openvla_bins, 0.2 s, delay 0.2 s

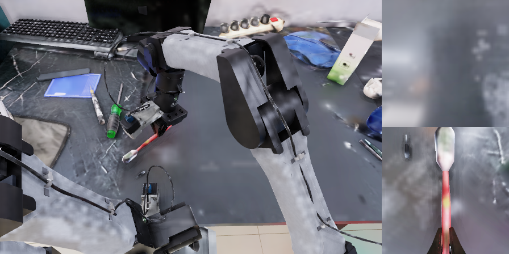R -82 11 678, -22 72 66, -71 -58 39, 10. L -89 252 593, -4 32 95, 100 1 4, 33. Camera 571, 2 -64 -77

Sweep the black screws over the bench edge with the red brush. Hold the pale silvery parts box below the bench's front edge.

127 129 127 128 128 128 13 128 128 128 128 128 128 0
